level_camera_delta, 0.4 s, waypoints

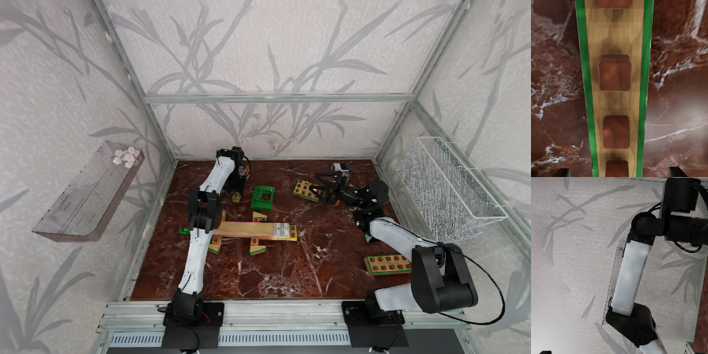R 167 582 460, -92 -11 37, -6 99 13, 80. L -145 834 600, 0 100 2, 97 0 -24, 54. Camera 886, -1 77 64, 100 1 0

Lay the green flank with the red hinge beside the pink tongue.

R500500500500500500499 L497533495498500501499
